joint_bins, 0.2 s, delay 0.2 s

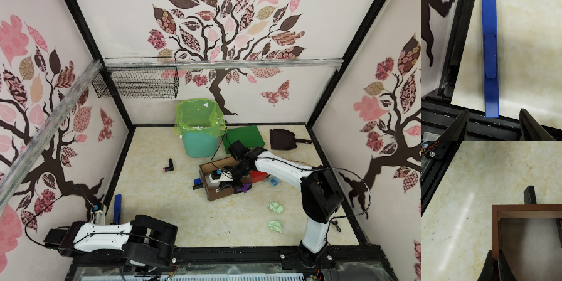R joints 37 107 81 -48 -38 -64, 255 18 117, -21 62 -76, 95 30 -3, 7. L joints 83 59 38 -58 24 69, 88 470 90, 41 11 -90, 20 -98 -3, 59. Camera -124 62 889, 64 0 -76, -2 -100 -1

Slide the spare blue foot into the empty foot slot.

128 128 128 128 128 128 0 129 129 128 128 128 129 165
